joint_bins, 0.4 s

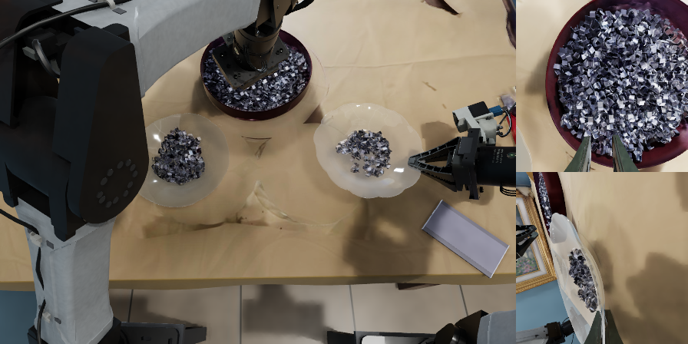R joints -29 108 54 -49 -56 -14, 294 -235 47, 30 78 -55, -21 -51 -83, 4. L joints -28 126 106 -58 -16 -62, 441 48 79, 31 14 -94, 57 -82 7, 21. Camera 50 7 548, 40 3 -91, 3 -100 -2

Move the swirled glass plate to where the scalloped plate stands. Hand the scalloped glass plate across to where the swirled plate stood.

127 128 128 128 128 128 0 128 128 128 128 128 128 54
